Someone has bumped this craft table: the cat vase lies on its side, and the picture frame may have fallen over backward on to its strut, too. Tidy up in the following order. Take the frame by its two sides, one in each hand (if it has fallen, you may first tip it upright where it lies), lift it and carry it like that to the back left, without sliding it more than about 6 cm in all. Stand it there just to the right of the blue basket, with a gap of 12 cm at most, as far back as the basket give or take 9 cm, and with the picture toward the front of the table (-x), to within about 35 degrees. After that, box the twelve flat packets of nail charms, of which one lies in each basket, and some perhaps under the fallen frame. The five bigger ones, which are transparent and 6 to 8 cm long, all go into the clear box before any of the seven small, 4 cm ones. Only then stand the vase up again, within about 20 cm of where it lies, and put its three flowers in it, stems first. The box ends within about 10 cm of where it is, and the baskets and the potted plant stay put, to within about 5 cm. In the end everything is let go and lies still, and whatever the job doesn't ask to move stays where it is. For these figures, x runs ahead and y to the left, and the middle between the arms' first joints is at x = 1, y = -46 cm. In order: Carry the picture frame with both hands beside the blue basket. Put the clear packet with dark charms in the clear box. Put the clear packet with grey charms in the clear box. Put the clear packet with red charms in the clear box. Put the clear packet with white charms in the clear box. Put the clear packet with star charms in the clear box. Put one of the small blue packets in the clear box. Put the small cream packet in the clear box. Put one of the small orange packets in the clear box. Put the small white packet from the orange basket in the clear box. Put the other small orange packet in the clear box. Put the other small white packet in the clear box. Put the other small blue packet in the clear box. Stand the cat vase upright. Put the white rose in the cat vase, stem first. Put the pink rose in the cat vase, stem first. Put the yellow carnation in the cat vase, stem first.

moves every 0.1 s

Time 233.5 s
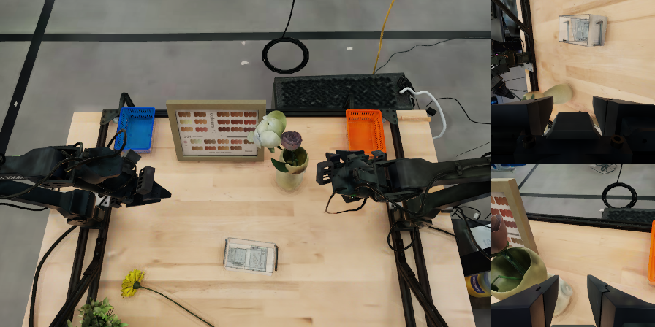C566 R554711353463558572593523528026 L449700317575566496434575503045

R529510513490503509500
R528510512490502509500
R528510512490502509500
R517507507494501505500
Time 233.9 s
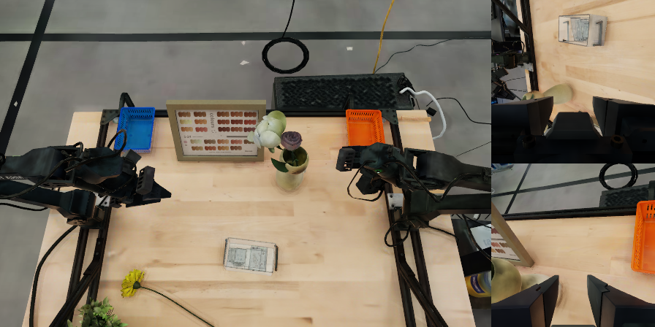C566 R565715357459563565590538521026 L449700317575566496434575503045

R514505506495502505500
R516505507494502505500
R517507507493502505500
R510504504496500503500
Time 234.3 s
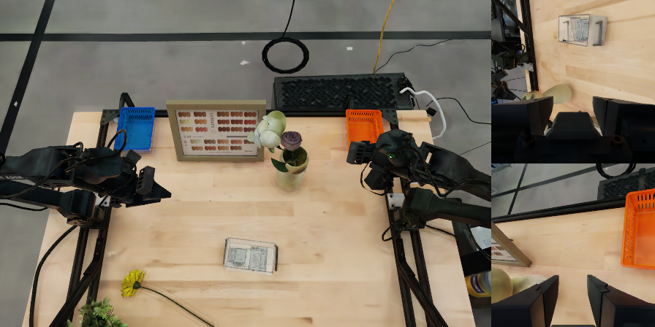C566 R571717360456566561588545514026 L449700317575566496434575503045

R508504503497501502500
R508503504498501503500
R509504504497501502500
R506503502497500502500
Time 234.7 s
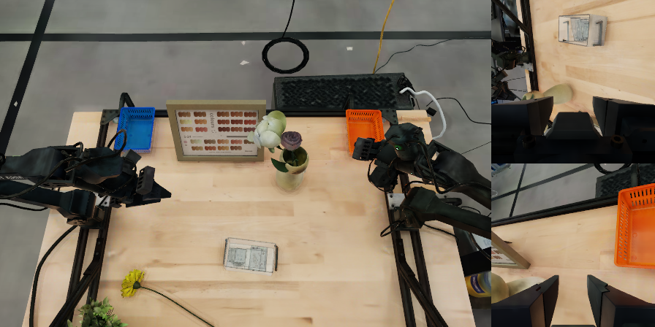C566 R574718361455566559586549511026 L449700317575566496434575503045

R504502501
R504502502499500502500
R505502502
R504501502498500502500
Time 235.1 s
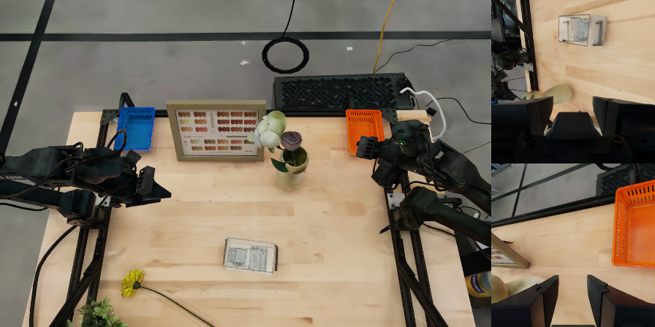C566 R576718362453566558585552510026 L449700317575566496434575503045

R504502501
R502501501
hold
hold
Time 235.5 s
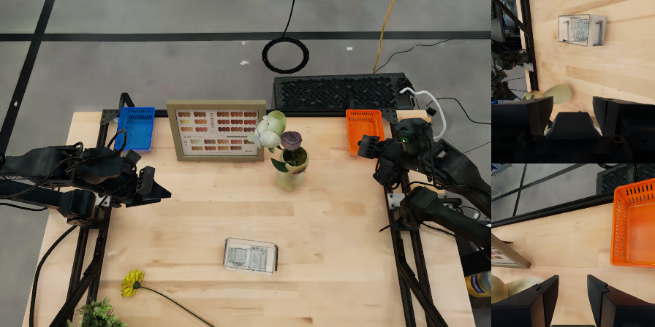C566 R576718362452567557585553509026 L449700317575566496434575503045

hold
L500500500518515499487
L500500499536530498487
L500500500545538498491
